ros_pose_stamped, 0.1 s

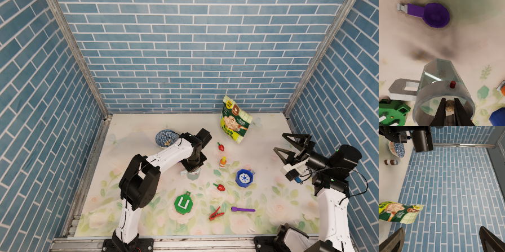R 279 -276 333, 63 78 -2, -2 3 100, 91. L 320 29 75, 10 -10 -99, 56 -82 14, 12. Camera -112 71 916, 63 -2 -77, -2 -100 1
right_pose: {position: {x: 0.2785, y: -0.2758, z: 0.3332}, orientation: {x: 0.226, y: 0.676, z: 0.657, w: 0.245}}
right_gripper: {position: 0.0910}
left_pose: {position: {x: 0.3205, y: 0.0288, z: 0.0749}, orientation: {x: 0.953, y: 0.294, z: 0.034, w: 0.063}}
left_gripper: {position: 0.0122}

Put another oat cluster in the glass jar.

right_pose: {position: {x: 0.2785, y: -0.2759, z: 0.3333}, orientation: {x: 0.226, y: 0.676, z: 0.658, w: 0.246}}
left_pose: {position: {x: 0.3222, y: 0.0308, z: 0.0834}, orientation: {x: 0.952, y: 0.297, z: 0.042, w: 0.066}}
left_gripper: {position: 0.0096}
